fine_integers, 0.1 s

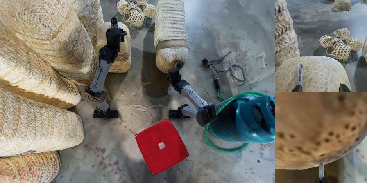R 303 -233 147, 73 -10 -67, -22 -97 -10, 4. L 449 186 484, 96 7 -26, 6 -100 -5, 45. Camera -218 49 1237, 32 0 -95, 0 -100 0
30315,-23286,14660,-28440,3854,-12718,352,44863,18565,48395,-24372,-350,-18595,4495

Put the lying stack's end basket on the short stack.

30246,-23175,16373,-28934,4687,-12288,0,41945,16892,48535,-23738,920,-19017,4578
